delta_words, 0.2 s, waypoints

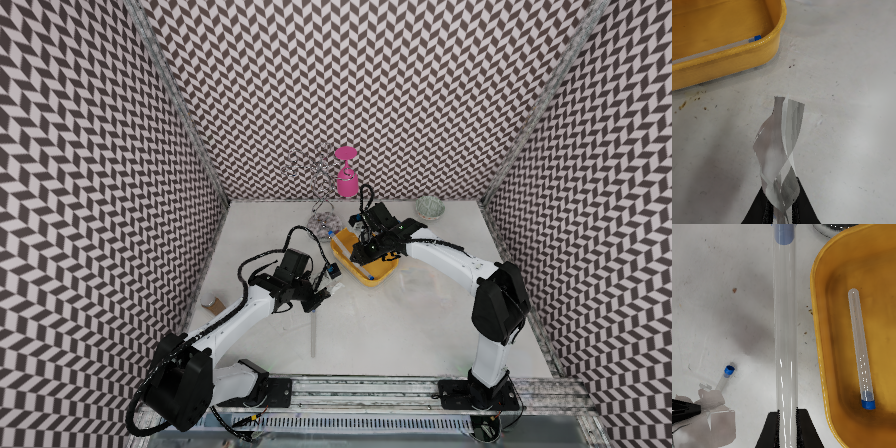R 49 734 459, -51 84 19, 77 34 54, 12. L -40 775 358, 58 77 25, 41 0 -91, 12. Camera 894, -1 78 63, 100 1 0

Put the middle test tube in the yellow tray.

R right 42 down 15 away 23 tipaway 1 ccw 3 tipright 12 close 12 L right 4 down 17 near 17 tipnear 5 ccw 3 tipleft 10 close 12
